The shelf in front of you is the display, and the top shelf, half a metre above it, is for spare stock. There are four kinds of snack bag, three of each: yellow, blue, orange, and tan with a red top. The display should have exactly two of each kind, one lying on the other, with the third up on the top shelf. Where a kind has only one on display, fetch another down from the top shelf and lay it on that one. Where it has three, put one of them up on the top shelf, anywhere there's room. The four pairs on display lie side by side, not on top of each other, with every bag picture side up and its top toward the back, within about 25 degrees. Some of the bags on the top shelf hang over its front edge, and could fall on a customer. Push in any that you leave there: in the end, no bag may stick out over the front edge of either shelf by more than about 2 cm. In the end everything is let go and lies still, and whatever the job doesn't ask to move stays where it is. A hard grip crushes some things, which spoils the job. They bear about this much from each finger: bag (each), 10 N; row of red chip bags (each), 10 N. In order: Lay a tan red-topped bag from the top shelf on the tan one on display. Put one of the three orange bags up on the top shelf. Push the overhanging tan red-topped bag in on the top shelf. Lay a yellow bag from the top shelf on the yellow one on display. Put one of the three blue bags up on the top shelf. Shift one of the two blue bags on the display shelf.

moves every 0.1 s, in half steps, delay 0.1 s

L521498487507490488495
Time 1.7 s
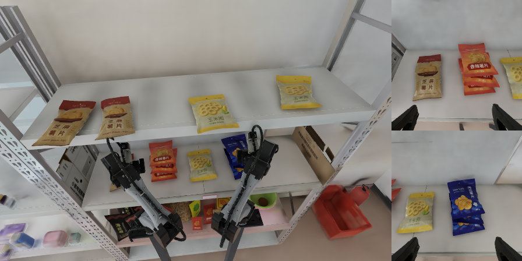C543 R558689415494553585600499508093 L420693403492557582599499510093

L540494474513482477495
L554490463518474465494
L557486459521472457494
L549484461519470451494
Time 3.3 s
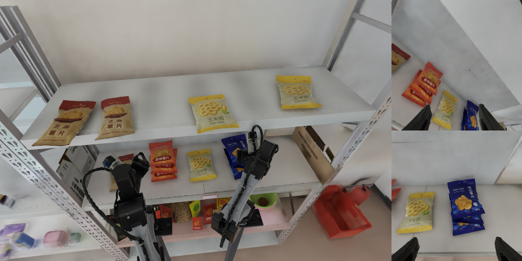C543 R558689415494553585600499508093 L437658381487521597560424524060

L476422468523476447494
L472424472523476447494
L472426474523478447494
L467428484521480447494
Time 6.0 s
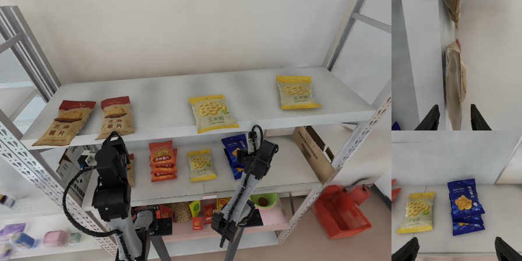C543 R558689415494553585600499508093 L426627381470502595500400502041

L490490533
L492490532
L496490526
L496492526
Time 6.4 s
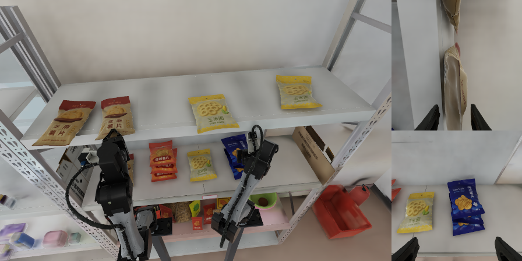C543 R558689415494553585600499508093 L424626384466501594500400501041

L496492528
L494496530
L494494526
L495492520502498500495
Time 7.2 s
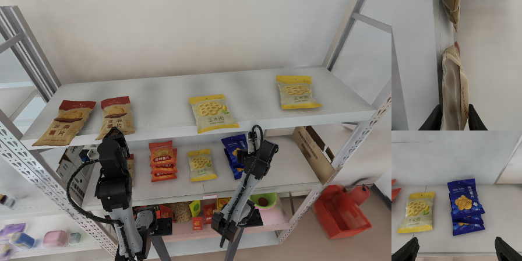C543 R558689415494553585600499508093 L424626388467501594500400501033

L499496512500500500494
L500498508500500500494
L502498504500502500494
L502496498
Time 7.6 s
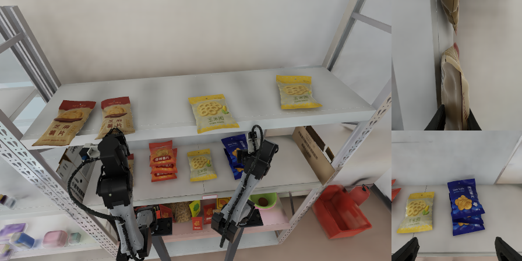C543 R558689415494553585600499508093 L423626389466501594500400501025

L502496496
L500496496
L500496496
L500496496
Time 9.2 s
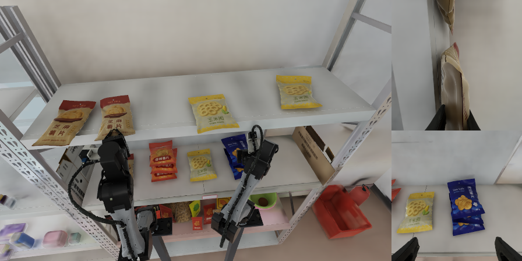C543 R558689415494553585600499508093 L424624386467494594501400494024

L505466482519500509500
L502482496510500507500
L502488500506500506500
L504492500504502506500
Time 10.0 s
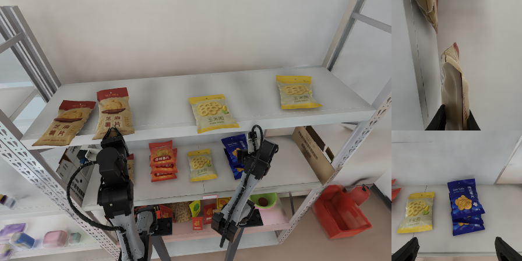C543 R558689415494553585600499508093 L425619384469484593505401485024

L500498496
hold
hold
hold
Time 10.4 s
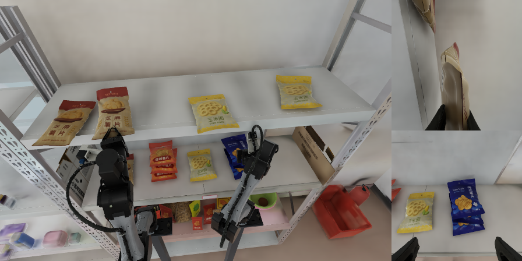C543 R558689415494553585600499508093 L426618383469482593506402483024

hold
L504506472500498498500
L508510442504498498500
L511514415
L511514423504500498500
L509518424502498498500
L506528432500498496500
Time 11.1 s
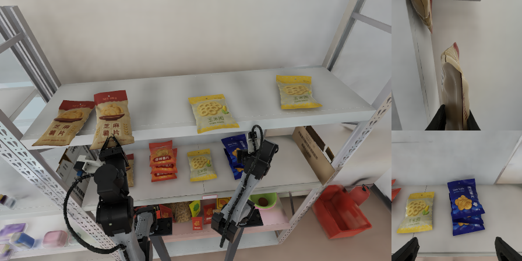C543 R558689415494553585600499508093 L428618371470476592507403477024

L507534424498498496500
L504530434
L504530430500498496500
L504538430498498496500
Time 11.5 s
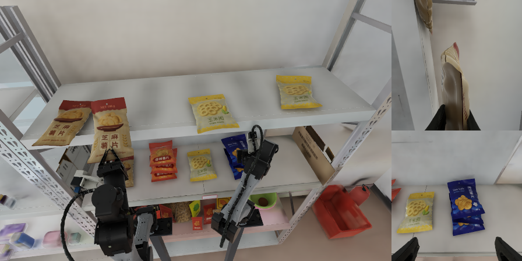C543 R558689415494553585600499508093 L429620360469473591508404474024

L505544424498498496500
L504538438
L504542436498498496500
L504550440
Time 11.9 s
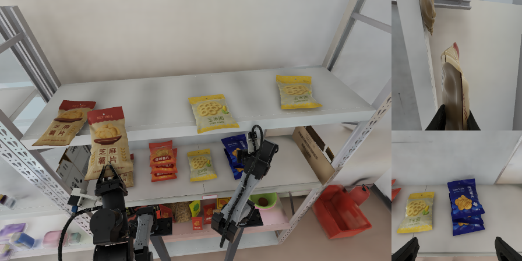C543 R558689415494553585600499508093 L431624348469469590508405470024

L506558432496498496500
L503550444
L503560446494498496500
L503568450492498496500
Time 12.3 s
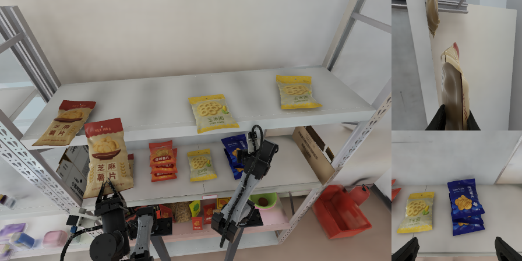C543 R558689415494553585600499508093 L432629336468466589508406467024

L503580448488498495500
L503568458490500497500
L502578472486498497500
L501590486480498497500
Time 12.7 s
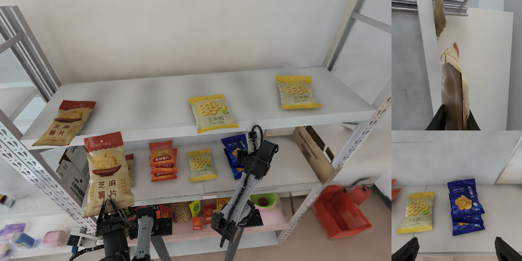C543 R558689415494553585600499507093 L433637327468465588508406466024

L502606492474496494500
L502588496476496497500
L501584518474496494500
L499586542470494494500
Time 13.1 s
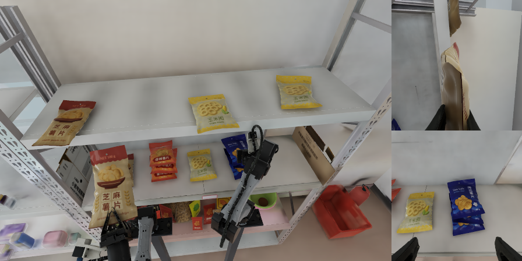C543 R558689415494553585600499507093 L433648325468471590507404472024

L500594560464494494500
L502580570468492494500
L501560574474494494500
L501544580478496495500
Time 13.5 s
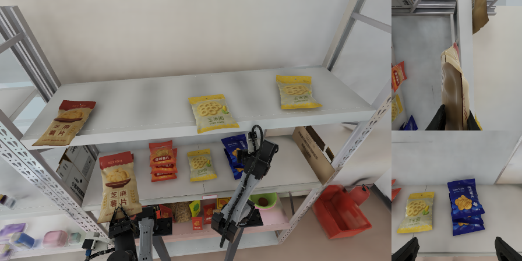C543 R558689415494553585600499507093 L433661334464487592505401489024

L502520558488498495500
L502506558494498498500
L500502562498498498500
L497504578498496496500
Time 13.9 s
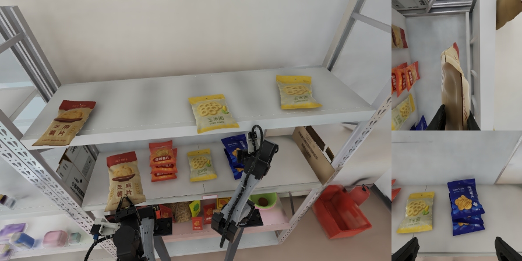C543 R558689415494553585600499507093 L432667346462499593503400500024

L498504564
L498502562502498498500
L496496562504500498500
L493504578502498498500
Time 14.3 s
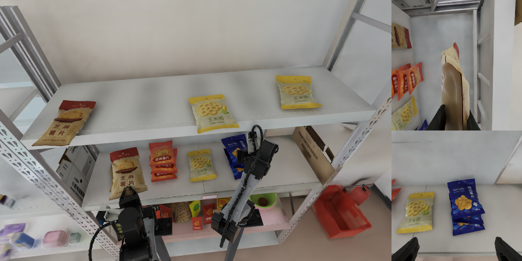C543 R558689415494553585600499507093 L431671358461505592501400506024

L496502560
L492502562504500498500
L490502565
L485512577504500498500
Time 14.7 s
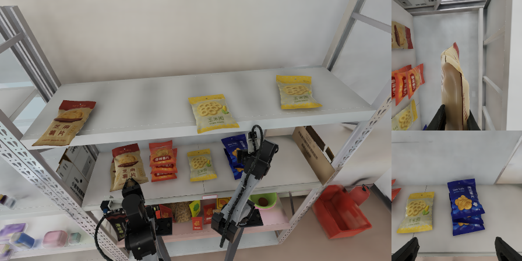C543 R558689415494553585600499507093 L429674368459508591500400509024

L488506559
L486504557506500500500
L482504563508504502500
L475518577504504500500
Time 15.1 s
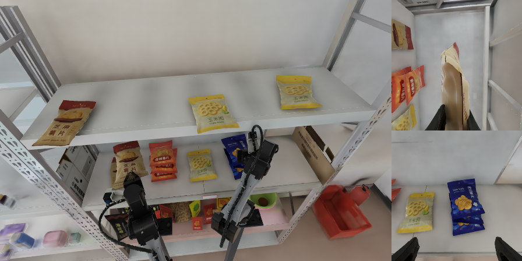C543 R558689415494553585600499507093 L426679378458510590498401510024

L480512559
L476508557506502502500
L472510560506504504500
L464524570504504502500
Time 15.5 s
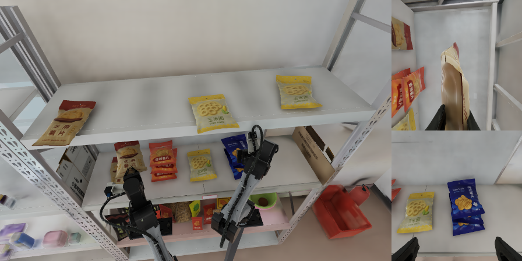C543 R558689415494553585600499507093 L422685389459511591498401511024

L470516556
L465514552506502502500
L461512550508504504500
L456524557508508504500
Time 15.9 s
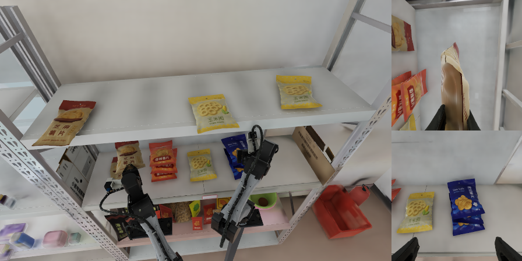C543 R558689415494553585600499507093 L418691397460513591496401512024

L477518551504514504500
L479516549506516504500
L467514544510512507500
L457526545508510506500
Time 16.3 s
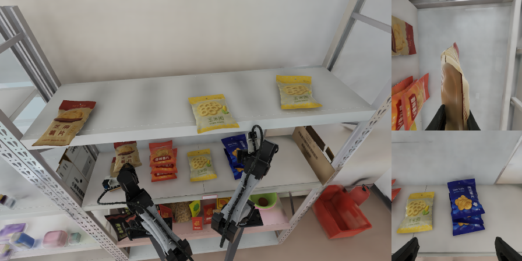C543 R558689415494553585600499507093 L410698405462513591495401513024

L449538543506510504500
L453534541508512506500
L462516532509512509500
L462516530509512511500
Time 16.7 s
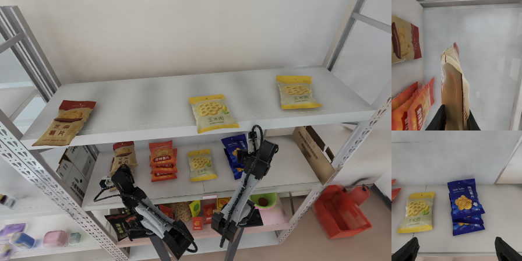C543 R558689415494553585600499507093 L401710412464517592492401515024

L460516528511512513500
L469510520509510513500
L469520516509510511500
L467520516509510513500
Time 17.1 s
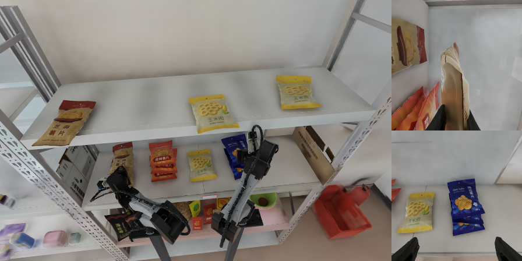C543 R558689415494553585600499507093 L395719416468517593491402515024

L461532514509510513500
L459546511505512510500
L463542510507512512500
L467532510509512517500
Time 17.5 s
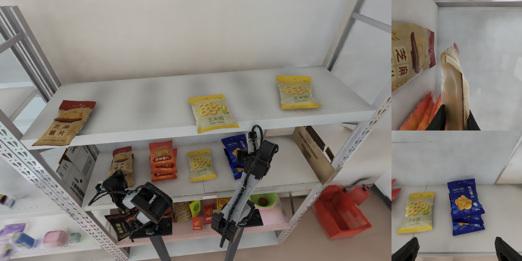C543 R558689415494553585600499507093 L389730417472520594488402517024

L471526510511512519500
L475528508509510519500
L482518505507508516500
L490512507505506514500
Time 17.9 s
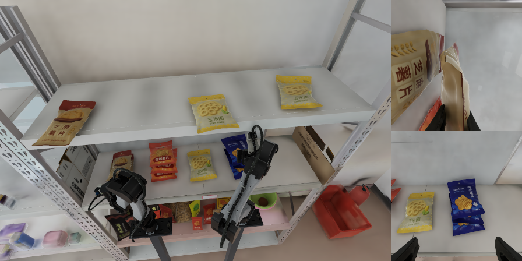C543 R558689415494553585600499507093 L384740419475519595489402517024

L492508507503506514500
L492514507501504508500
L492518505
L492514505
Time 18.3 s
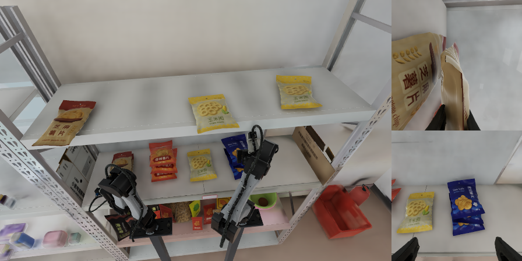C543 R558689415494553585600499507093 L383744419476518595493402517024

L492512505500502504500
L492510505
L492512505
L492516507
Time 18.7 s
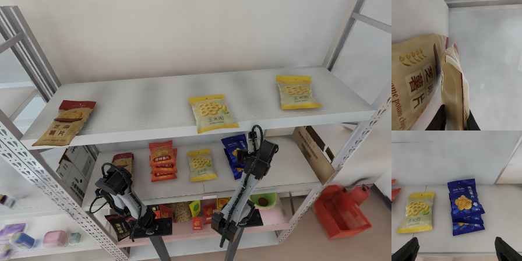C543 R558689415494553585600499507093 L383746419476518595494402517024

L494514506
L494504506
L494500504
L494500504
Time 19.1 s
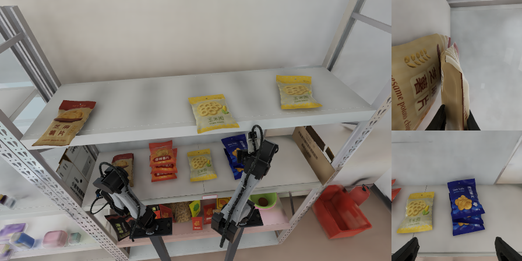C543 R558689415494553585600499507093 L383748420476518595495402517024

L494502504
L494504504
L496506502
L500508500
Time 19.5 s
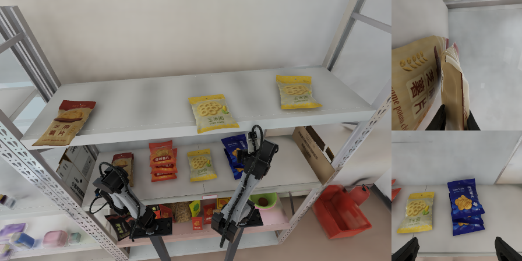C543 R558689415494553585600499507093 L382747420476517595496401517024

L502506500
hold
hold
hold
L500504504490500497522
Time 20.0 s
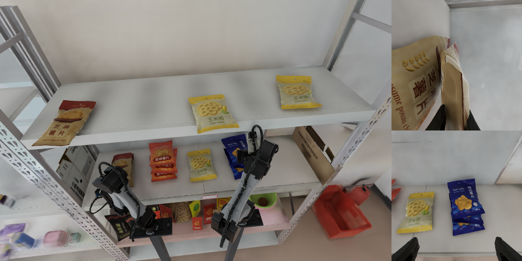C543 R558689415494553585600499507093 L382748420476518595495402517024

L500508508482500495522
L497508514469500490537
L497516516455498485525
L500536504447494479513
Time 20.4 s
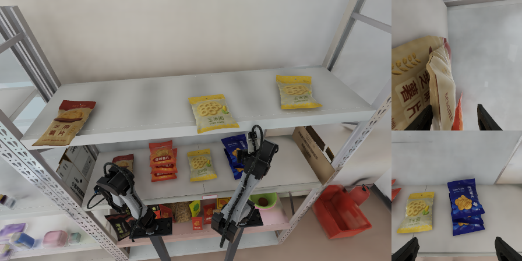C543 R558689415494553585600499507093 L381744423478522595499402522063

L507560488441492474500
L514576461452492473500
L519570445465494478500
L522552433477494485500
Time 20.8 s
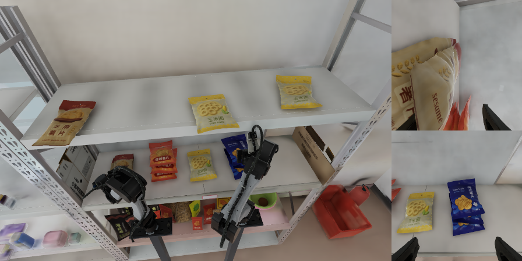C543 R558689415494553585600499507093 L380746424479540589495408540069

L522538431485496489500
L528530438491498489500
L527528458493502490500
L528524464495502490500
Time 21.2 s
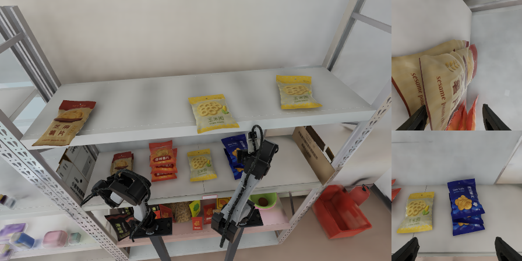C543 R558689415494553585600499507093 L380748416476544586492411544069

L528520468495504490500
L526518468497502490500
L526516470497502490500
L528518472497502490500
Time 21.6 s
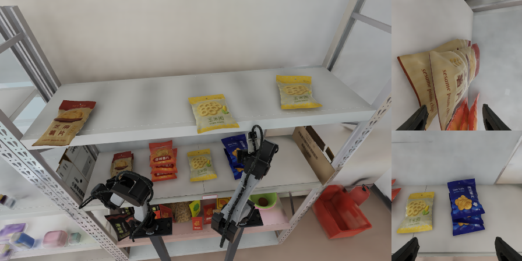C543 R558689415494553585600499507093 L381749412477545587493411544069

L528518472497500490500
L528518474497500490500
L525518478497500488500
L523518483497500488500
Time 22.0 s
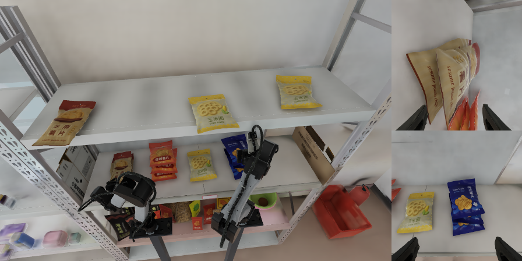C543 R558689415494553585600499507093 L382749409477544587493410544069

L523518489497500488500
L521518491497500490500
L521518491497500490500
L519518491497500490500
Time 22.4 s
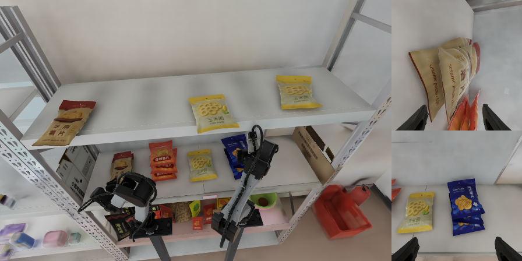C543 R558689415494553585600499507093 L383749408478544587493410544069

L517514491497500490500
L510508495498500494500
L506504496
hold
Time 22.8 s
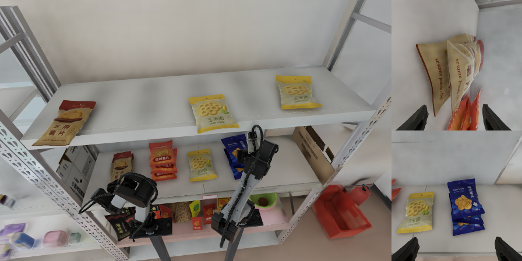C543 R558689415494553585600499507093 L385751407479546586489411545069

hold
hold
hold
L526492504498500500495
L556484505496500498495
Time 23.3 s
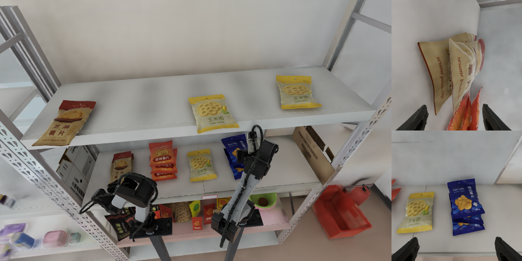C543 R558689415494553585600499507093 L385751407480546586489411545069

L554486503494500498494
L560490506492498494494
L566502506489496487494
L558508504491496487494
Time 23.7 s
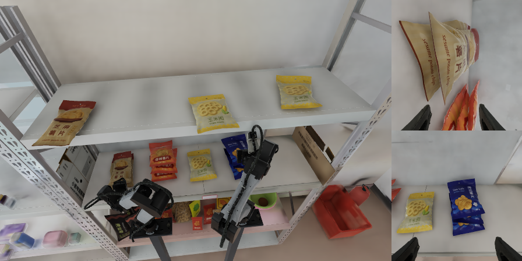C543 R558689415494553585600499507093 L394746409481545587495411545060

L556504507491494487494
L555504513491492487494
L551506515491494487494
L545498521495490492494
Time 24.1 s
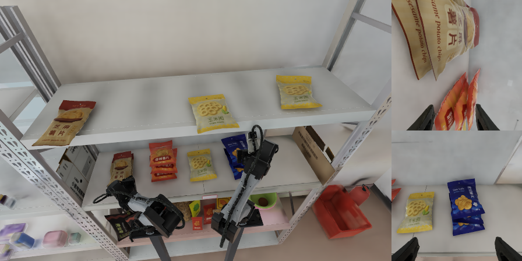C543 R558689415494553585600499507093 L406743412486546588497411546051

L538496526495486492494
L548494535498488494494
L544488537502484496494
L536486536506480498500
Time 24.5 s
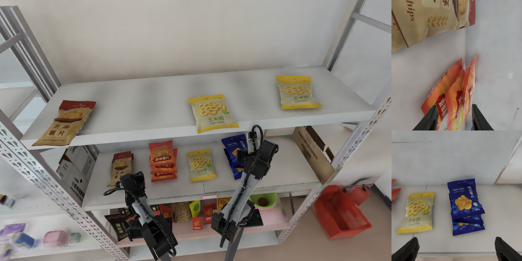C543 R558689415494553585600499507093 L417741417491546588498411546044

L532478540512478503500
L533474542516476505500
L533472542520474503500
L534472538522472503500
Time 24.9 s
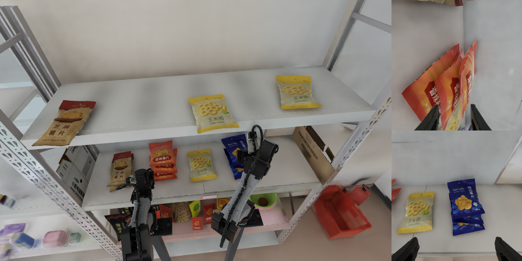C543 R558689415494553585600499507093 L429741423494546589500411546040

L526470534524470503500
L516466527524472501500
L509466523524472501500
L505470518522474499500
